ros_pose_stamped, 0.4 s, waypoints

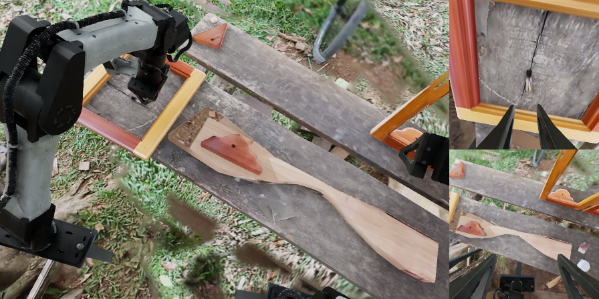R 280 -350 314, 51 2 -86, 3 -100 -1, 94. L 387 218 52, -4 14 -99, 100 -5 -4, 33. Camera -5 17 712, 43 -5 -90, 26 -95 17
right_pose: {position: {x: 0.2804, y: -0.3499, z: 0.3144}, orientation: {x: -0.965, y: -0.012, z: -0.262, w: 0.006}}
right_gripper: {position: 0.0940}
left_pose: {position: {x: 0.3865, y: 0.2180, z: 0.0523}, orientation: {x: -0.722, y: -0.688, z: -0.036, w: 0.064}}
left_gripper: {position: 0.0328}

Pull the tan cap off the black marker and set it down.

right_pose: {position: {x: 0.2803, y: -0.3499, z: 0.3144}, orientation: {x: -0.965, y: -0.012, z: -0.262, w: 0.006}}
left_pose: {position: {x: 0.3914, y: 0.2239, z: 0.0609}, orientation: {x: -0.721, y: -0.688, z: -0.058, w: 0.066}}
left_gripper: {position: 0.0322}
